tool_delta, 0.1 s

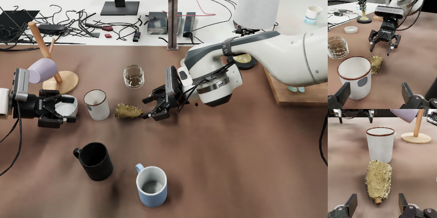R -81 648 559, -88 47 -1, -1 0 100, 71. L -294 565 486, 85 45 28, 34 -6 -94, 87. Camera 676, -1 76 65, 100 1 0

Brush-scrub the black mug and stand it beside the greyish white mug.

R500498493500501500499 L494564490479500512501
